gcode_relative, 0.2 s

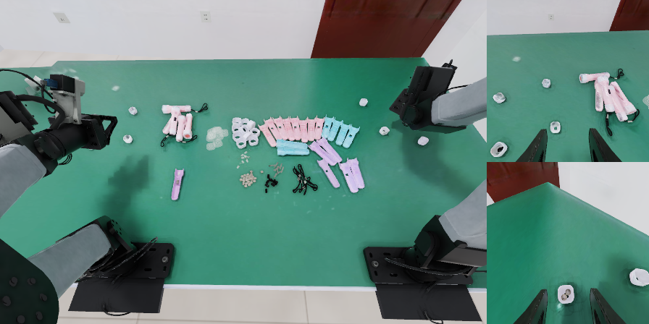R 433 -452 53, 65 -58 -48, -67 -74 -1, 43. L 290 391 137, 87 -13 -47, -13 -99 4, 42. Camera -68 43 522, 53 3 -85, 2 -100 -2

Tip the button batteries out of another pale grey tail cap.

T1 G91 G1 X0.2 Y0.2 Z-0.4 A0.0 B0.0 C0.0 S43.3
T2 G91 G1 X0.4 Y0.5 Z1.1 A0.2 B0.1 C0.1 S43.5
